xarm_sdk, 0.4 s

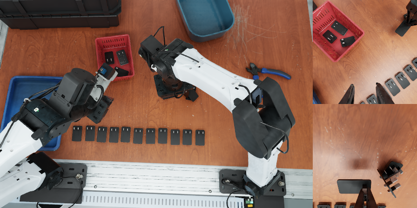R 270 -55 57, 1 -11 -99, 24 -96 11, 5. L 219 144 131, 46 -33 -82, -58 -82 0, 30. Camera 8 4 855, 26 -1 -96, 4 -100 2
right.set_servo_cartesian([270.1, -55.2, 56.9, 173.8, 1.1, 14.1])
right.set_gripper_position(44)
left.set_servo_cartesian([219.4, 144.2, 131.1, -180.0, -34.6, -35.2])
left.set_gripper_position(275)

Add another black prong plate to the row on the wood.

right.set_servo_cartesian([266.9, -58.4, 74.5, 174.2, 0.3, 14.1])
right.set_gripper_position(1)
left.set_servo_cartesian([219.4, 144.2, 131.0, -180.0, -34.5, -35.2])
left.set_gripper_position(276)
